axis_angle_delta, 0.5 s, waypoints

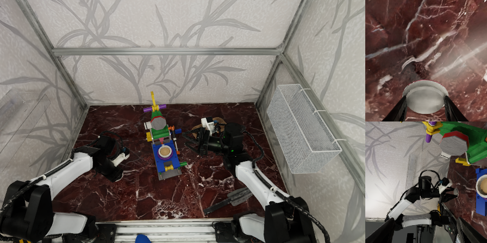R 284 -89 278, 26 96 -9, 13 -13 -98, 84. L 236 241 64, 13 -8 -99, -58 -81 -1, 49. Camera -121 -72 892, 63 0 -78, -1 -100 0

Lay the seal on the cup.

right position: 0.0 0.0 0.0; gripper: 8.5
left position: 2.2 -10.1 9.2; rotation: -0.67 -0.74 -0.10 37.3; gripper: 4.5
